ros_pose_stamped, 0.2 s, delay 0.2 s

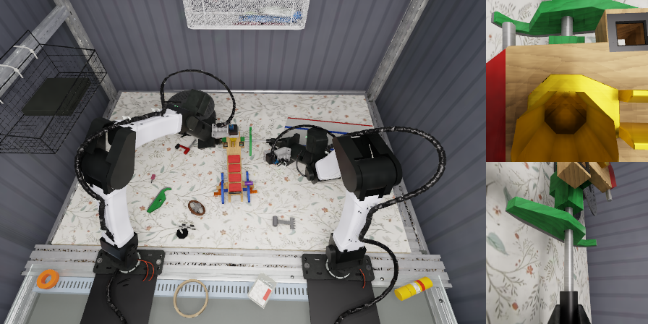R 401 -127 81, 62 73 -28, 43 -1 90, 13. L 406 57 77, 30 -48 -83, -94 0 -33, 21. Camera -189 -47 818, 56 3 -83, 3 -100 -1
right_pose: {position: {x: 0.4005, y: -0.1266, z: 0.0808}, orientation: {x: 0.398, y: 0.694, z: 0.590, w: 0.107}}
right_gripper: {position: 0.0132}
left_pose: {position: {x: 0.4061, y: 0.0573, z: 0.0772}, orientation: {x: 0.647, y: -0.704, z: 0.288, w: 0.055}}
left_gripper: {position: 0.0214}

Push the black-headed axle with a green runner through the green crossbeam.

right_pose: {position: {x: 0.4015, y: -0.1145, z: 0.0808}, orientation: {x: 0.396, y: 0.693, z: 0.593, w: 0.107}}
right_gripper: {position: 0.0000}
left_pose: {position: {x: 0.4063, y: 0.0576, z: 0.0770}, orientation: {x: 0.647, y: -0.704, z: 0.288, w: 0.055}}
left_gripper: {position: 0.0000}
